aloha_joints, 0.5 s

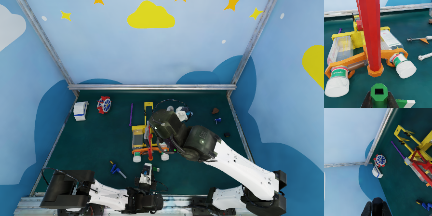R joints 63 75 94 -52 31 99, 245 -37 377, 78 39 -49, -36 -36 -86, 12. L joints -91 101 39 7 -73 -53, 157 -5 81, 95 -18 -25, -19 -98 -3, 17. Camera -99 -61 871, 63 -1 -78, -1 -100 0
[-1.593, 1.762, 0.678, 0.126, -1.274, -0.918, 0.19, 1.105, 1.310, 1.634, -0.904, 0.534, 1.729, 0.13]

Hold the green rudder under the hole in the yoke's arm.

[-1.574, 1.821, 0.659, 0.266, -1.265, -0.878, 0.02, 1.105, 1.310, 1.634, -0.904, 0.534, 1.729, 0.01]
